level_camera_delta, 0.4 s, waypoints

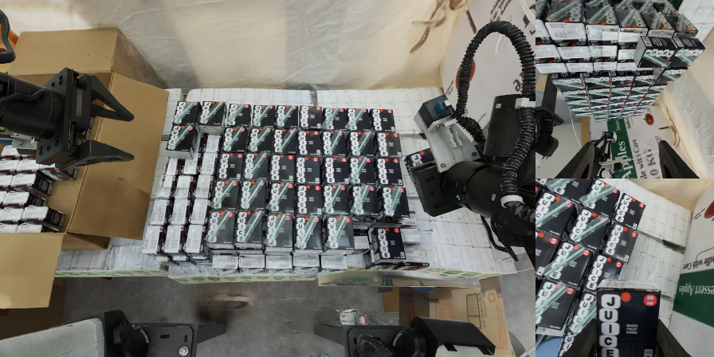R 258 409 206, 8 81 58, 92 -28 26, 48. L -205 335 227, 53 82 23, -12 -20 97, 58. Camera 631, -1 90 43, 100 1 0

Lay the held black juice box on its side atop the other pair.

R515513439480518514494 L486510506502499507499
